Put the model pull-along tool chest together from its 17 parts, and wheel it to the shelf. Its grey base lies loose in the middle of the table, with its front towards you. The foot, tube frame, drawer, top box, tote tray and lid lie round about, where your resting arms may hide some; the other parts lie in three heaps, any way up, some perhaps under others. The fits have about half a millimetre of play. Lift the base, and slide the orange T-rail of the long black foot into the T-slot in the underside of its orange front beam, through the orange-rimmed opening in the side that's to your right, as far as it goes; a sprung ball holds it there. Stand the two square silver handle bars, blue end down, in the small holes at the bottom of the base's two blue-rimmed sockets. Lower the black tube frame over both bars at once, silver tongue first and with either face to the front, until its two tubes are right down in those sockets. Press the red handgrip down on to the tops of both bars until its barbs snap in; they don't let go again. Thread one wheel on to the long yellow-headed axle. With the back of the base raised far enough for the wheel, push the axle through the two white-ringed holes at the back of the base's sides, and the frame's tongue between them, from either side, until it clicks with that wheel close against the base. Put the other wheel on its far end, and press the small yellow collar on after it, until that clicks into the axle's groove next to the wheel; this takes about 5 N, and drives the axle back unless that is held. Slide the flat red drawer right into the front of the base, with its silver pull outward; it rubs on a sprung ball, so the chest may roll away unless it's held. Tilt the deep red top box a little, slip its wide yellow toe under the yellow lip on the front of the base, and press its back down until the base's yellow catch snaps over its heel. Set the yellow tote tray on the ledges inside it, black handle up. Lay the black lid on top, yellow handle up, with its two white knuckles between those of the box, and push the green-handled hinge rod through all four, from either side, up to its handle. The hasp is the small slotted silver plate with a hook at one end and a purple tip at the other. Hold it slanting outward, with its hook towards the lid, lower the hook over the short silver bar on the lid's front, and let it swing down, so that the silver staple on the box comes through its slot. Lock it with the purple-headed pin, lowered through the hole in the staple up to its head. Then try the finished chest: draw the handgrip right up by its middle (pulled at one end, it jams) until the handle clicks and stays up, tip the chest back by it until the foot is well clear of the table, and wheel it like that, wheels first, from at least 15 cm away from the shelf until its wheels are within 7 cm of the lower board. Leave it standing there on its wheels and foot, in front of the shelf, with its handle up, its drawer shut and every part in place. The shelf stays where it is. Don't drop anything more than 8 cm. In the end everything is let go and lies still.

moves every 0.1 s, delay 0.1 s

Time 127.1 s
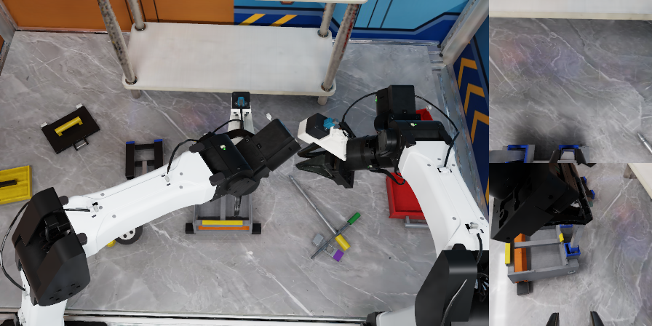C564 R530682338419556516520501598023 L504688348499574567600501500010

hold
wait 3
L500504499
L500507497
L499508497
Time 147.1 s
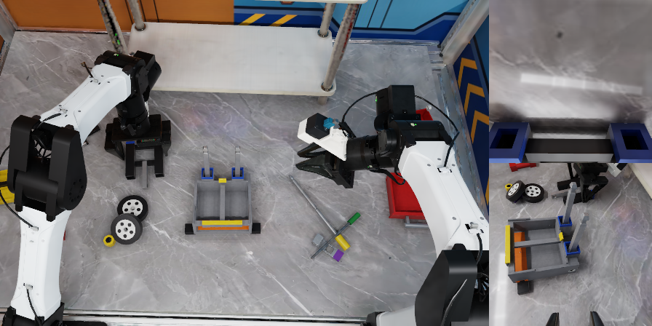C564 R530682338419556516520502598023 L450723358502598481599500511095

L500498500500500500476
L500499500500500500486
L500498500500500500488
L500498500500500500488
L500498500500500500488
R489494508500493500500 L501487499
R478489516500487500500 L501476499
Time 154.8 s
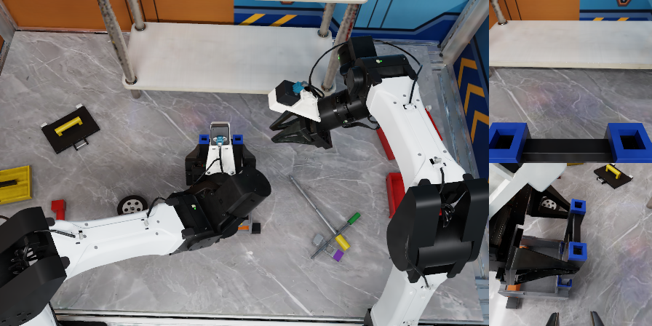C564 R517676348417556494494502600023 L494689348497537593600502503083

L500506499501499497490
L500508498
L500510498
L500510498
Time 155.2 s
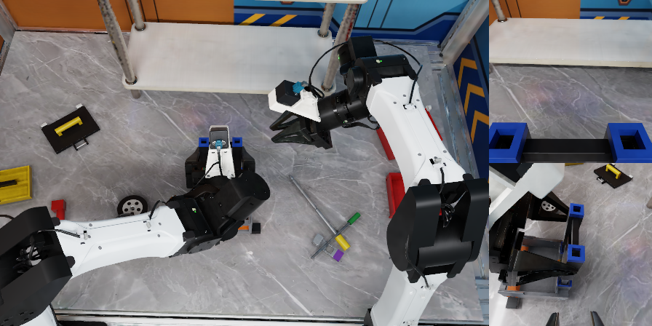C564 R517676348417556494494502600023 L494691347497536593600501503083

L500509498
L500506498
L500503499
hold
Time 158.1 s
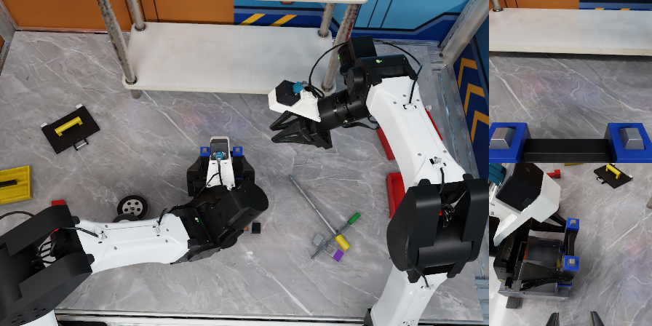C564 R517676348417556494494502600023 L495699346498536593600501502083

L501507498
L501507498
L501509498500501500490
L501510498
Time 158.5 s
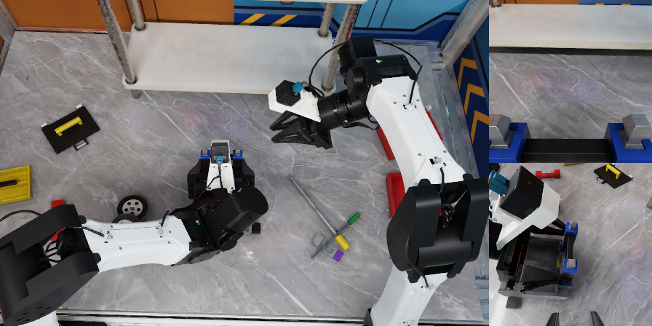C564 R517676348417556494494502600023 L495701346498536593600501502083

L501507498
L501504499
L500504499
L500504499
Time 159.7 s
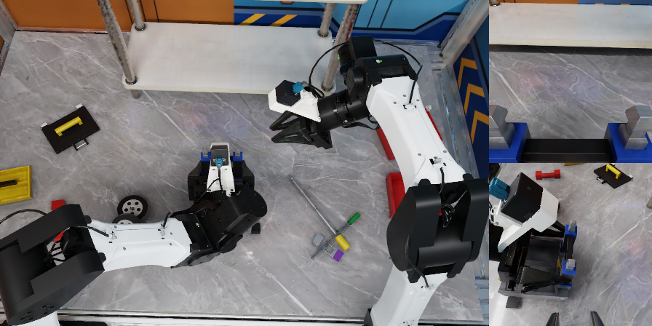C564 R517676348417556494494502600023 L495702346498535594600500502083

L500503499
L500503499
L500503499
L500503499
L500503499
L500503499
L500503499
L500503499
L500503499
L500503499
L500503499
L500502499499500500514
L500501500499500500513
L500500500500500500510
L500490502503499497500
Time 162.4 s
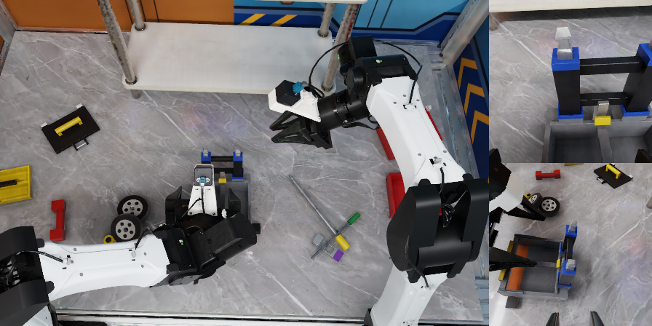C564 R517676348417556494494502600023 L485703330498551586600505499095

L458485498488495493500
L458486497487495493460
L458486496486496493460
L460487496487496494462
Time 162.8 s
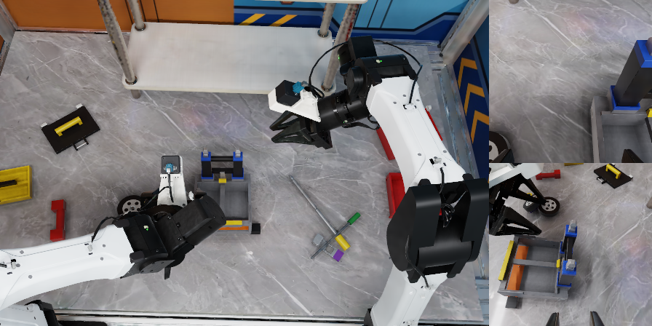C564 R517676348417556494494502600023 L471703329495565576600503504066

L459487495487497494482
L459488494486498495490
L460489495487499496500
L461488495487500496500
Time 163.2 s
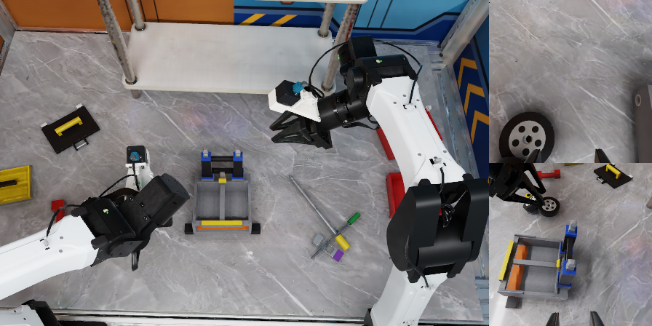C564 R517676348417556494494502600023 L457703327494578562600501509038

L461489494487501496500
L463488495488501496500
L463486495489501496500
L463485496489502496500
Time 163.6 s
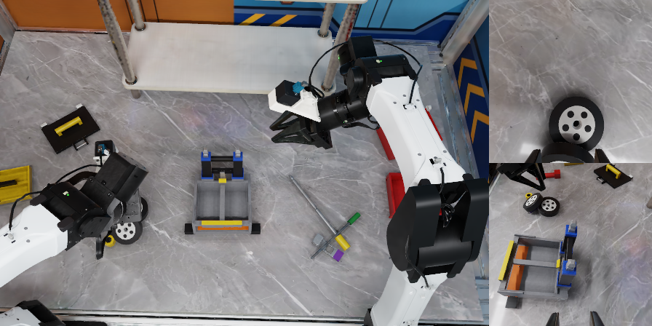C564 R517676348417556494494502600023 L443705324493589545599502513038

L466482499491502495500
L466479501492503495500
L465480501491503496500
L466481502492503497500
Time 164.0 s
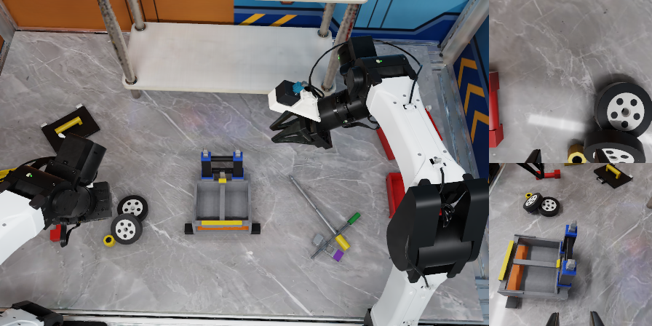C564 R517676348417556494494502600023 L431705321495596527599500516038

L464485500490504498500
L464486499490504498500
L464486500492504498500
L474485502496504499500
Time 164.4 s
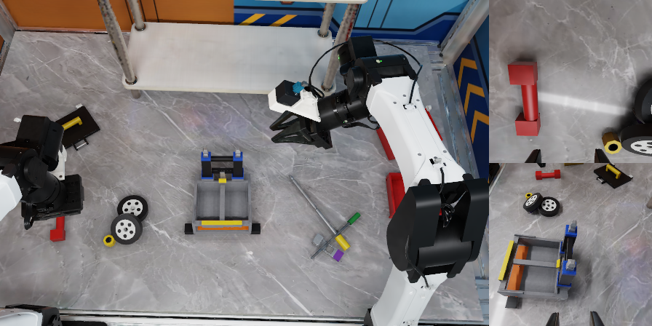C564 R517676348417556494494502600023 L419705319498600510598500518038

L479488503498504500500
L482491504500504501500
L481493506500502501500
L482492507
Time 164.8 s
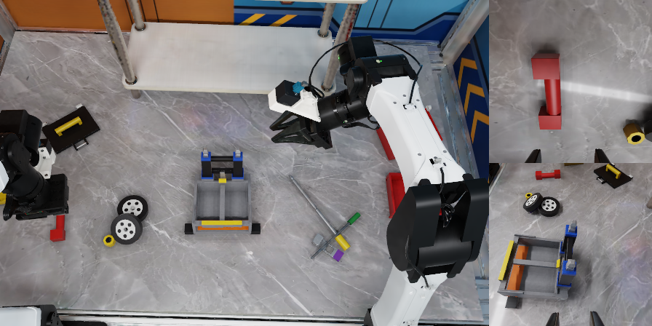C564 R517676348417556494494502600023 L413706318501600499599499515038

L486492509504501502500
L490493510506501502500
L492495511506501503500
L492497511507500503500
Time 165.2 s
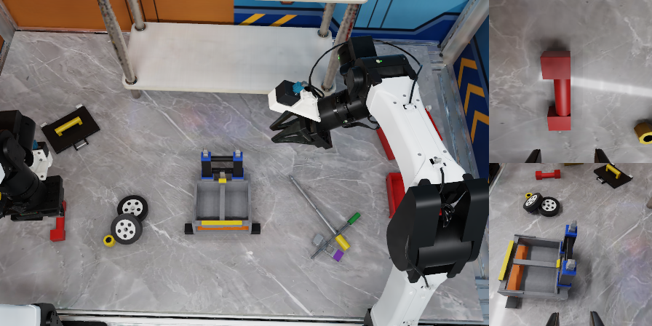C564 R517676348417556494494502600023 L411707317501600496599499514038

L492499511507500503500
L492498510507500503500
L492495511507500503500
L492493511507499503500
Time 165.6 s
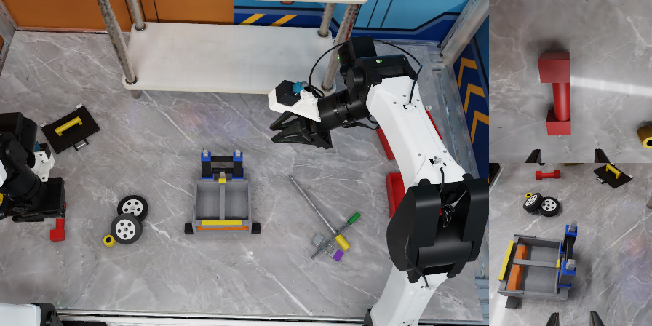C564 R517676348417556494494502600023 L411709317501600496599499513038

L492492511507499503500
L492492510507499503500
L492492510507499503500
L493492509506499503500
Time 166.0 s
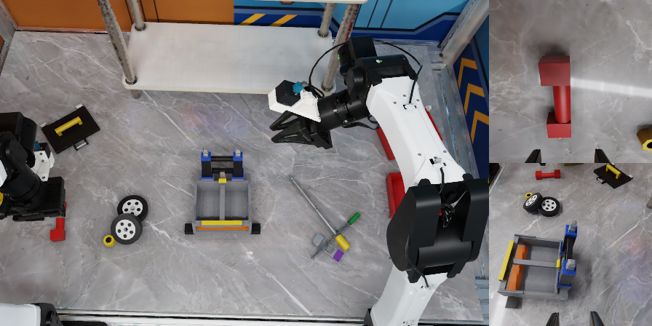C564 R517676348417556494494502600023 L411709318501600497599499514038

L495492507505500502500
L496493505504500502500
L496494504503500502500
L497496504
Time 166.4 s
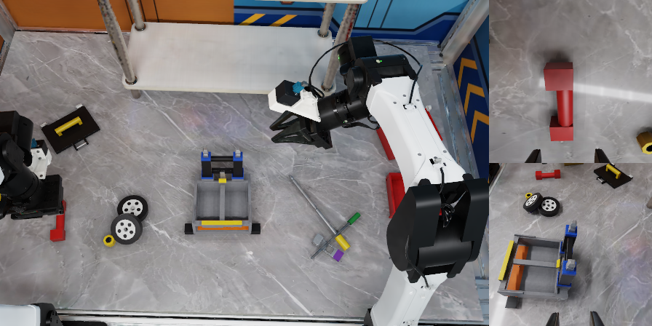C564 R517676348417556494494502600023 L410708319501600500599499514038

L498497503
L499498502
hold
hold
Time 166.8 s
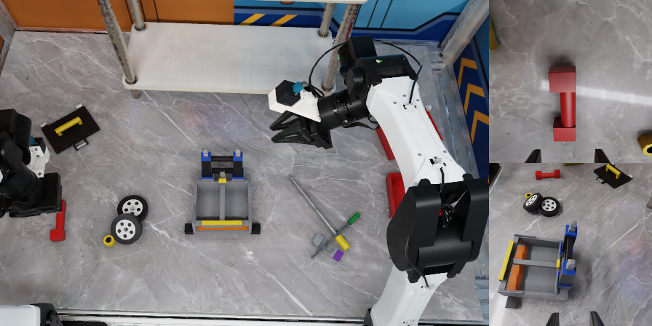C564 R517676348417556494494502600023 L409707320500600502599500514038

hold
L500513500
L500523500
L500528499
L501531497
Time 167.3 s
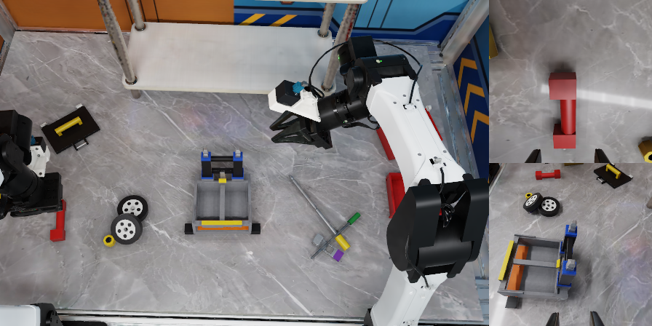C564 R517676348417556494494502600023 L409709321499600504599500514038

L500529498498499499500
L500528498
L501523496
L501520496
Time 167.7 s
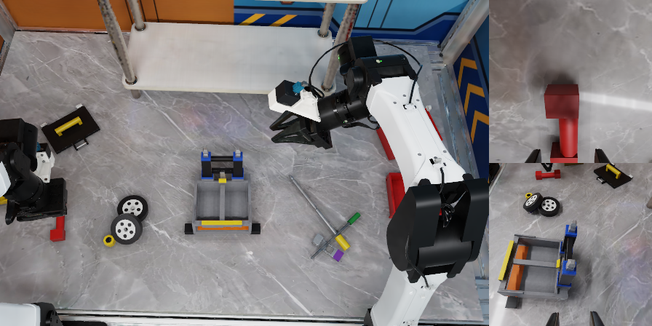C564 R517676348417556494494502600023 L409716321499600504599500514038

L502519495
L502520494497500499500
L502520493496500499500
L502520493496500499500
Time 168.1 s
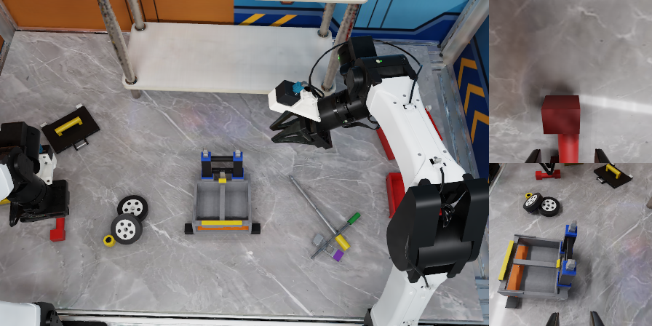C564 R517676348417556494494502600023 L409719322499600505599500514038

L502518493496499499500
L502515492496499499500
L502512492496500499500
L502511491496500499500
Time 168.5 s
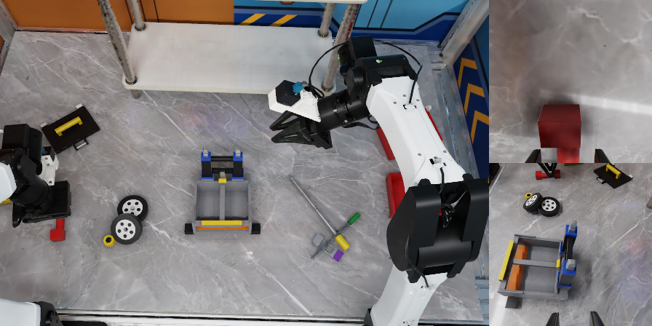C564 R517676348417556494494502600023 L409721322499600505599500514038

L502511490496500499500
L502509491496499499500
L502505495
L501502499
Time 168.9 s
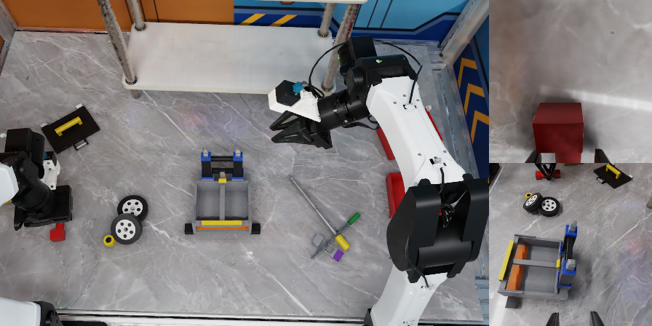C564 R517676348417556494494502600023 L409723320499600502599500514038

hold
hold
hold
L501500499500500499469
L501500499500500499469
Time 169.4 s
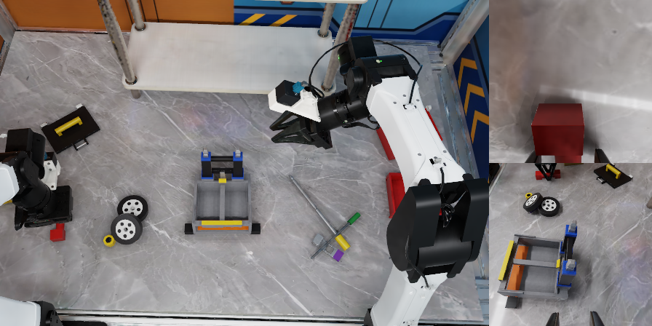C564 R517676348417556494494502600023 L409723320499600502599500515030

L501500499500500500485
L500500500500500500492
L500500500500500500492
L500500500500500500492
L501486500
L501473500
L512460503504497497490
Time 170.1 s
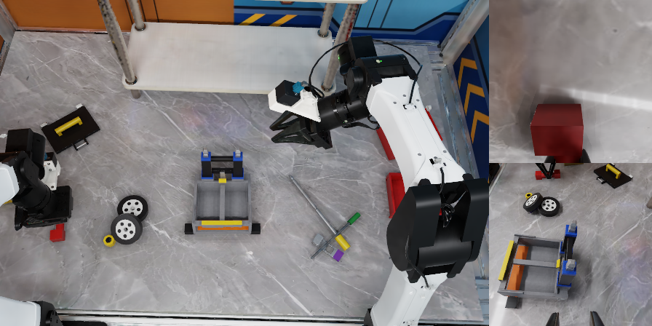C564 R517676348417556494494502600023 L409723319500600501599500515016

L522449509509494495490
L537447512513489491490
L548449512514487487490
L553452512514484485490
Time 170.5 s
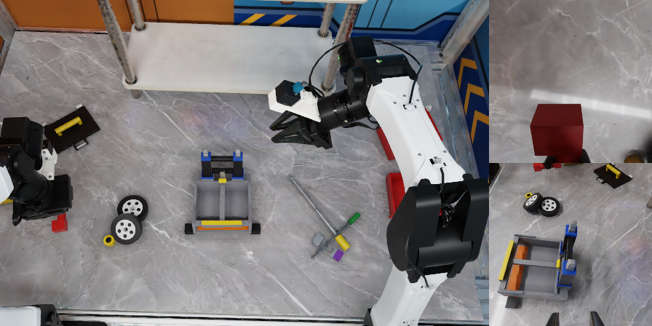C564 R517676348417556494494502600023 L415711322503599510598495520016

L554452513515482484490
L554450515516480483490
L554448517517479483490
L553446520518479482490
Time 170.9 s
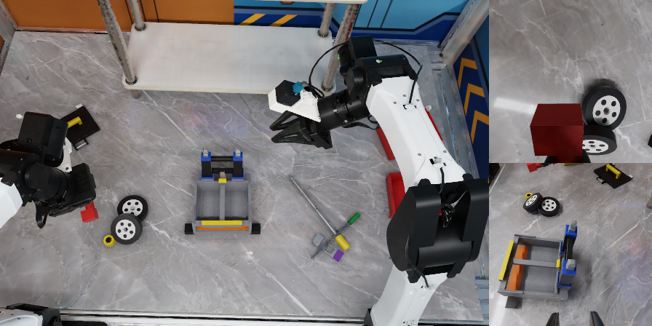C564 R517676348417556494494502600023 L432699324514596524593479531016

L552445523519478482490
L551444525520478482490
L550442526521477483490
L545447527521478484490
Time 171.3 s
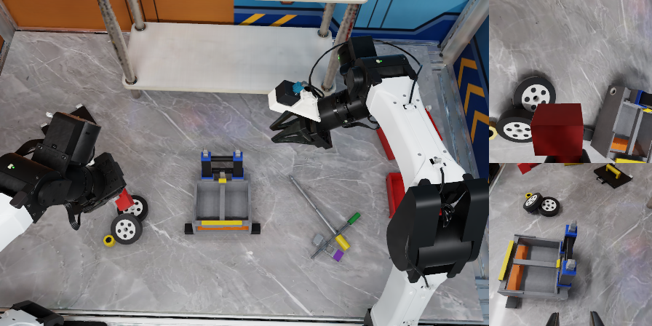C564 R517676348417556494494502600023 L450687327524589539582461541016

L540451528521478485490
L532458527519480486490
L529464528520480486490
L528468528521479484490
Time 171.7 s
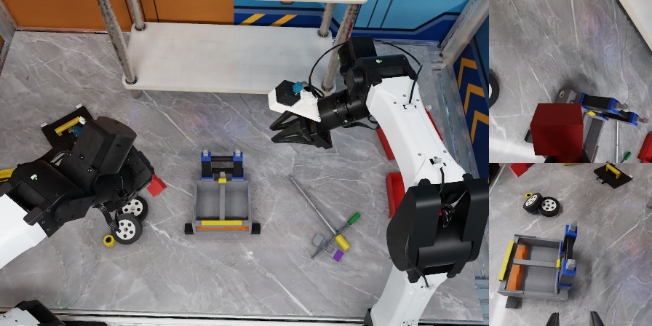C564 R517676348417556494494502600023 L464679330526580554570446546016

L528473528523478483490
L526479526523478483490
L525484526522477483490
L525483527523477482490
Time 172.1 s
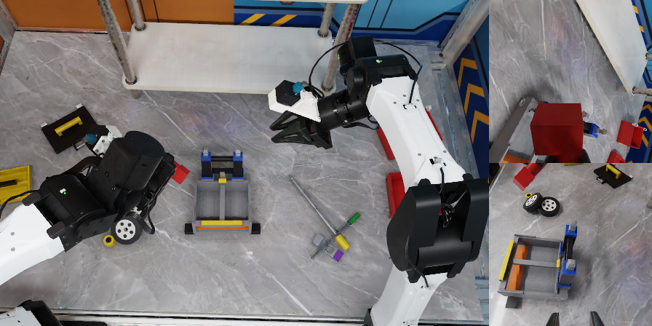C564 R517676348417556494494502600023 L473677335525567570555431547016

L526481528524477480490
L525480527525477480490
L525479526525477479490
L525478524525478479490
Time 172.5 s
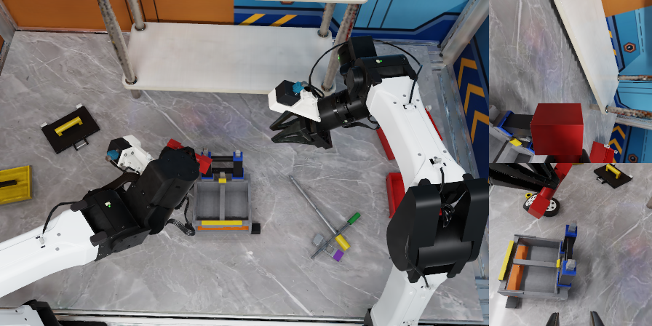C564 R517676348417556494494502600023 L482679340519552583538418543016

L524478522525478479490
L523478520524478479490
L514477515519483483490
L512476513519484483490
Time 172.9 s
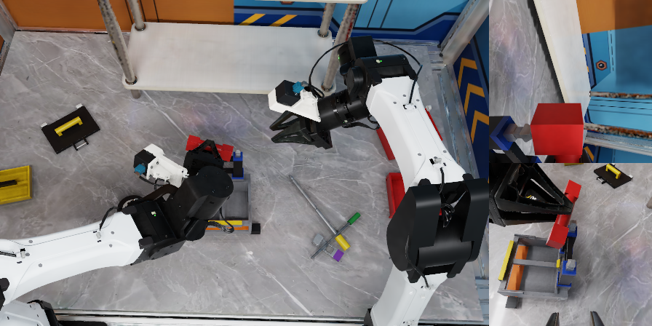C564 R517676348417556494494502600023 L491681345510535593521408533016

L511473512519484482490
L513477510517486484490
L510483506513490487490
L505482504510493489490
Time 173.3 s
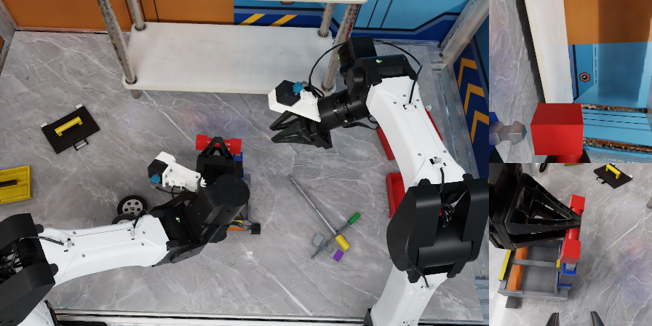C564 R517676348417556494494502600023 L494682348502523597509403523016

L502483503508495491490
L503489501506496493490
L503495500504497495490
L503499499503497497490
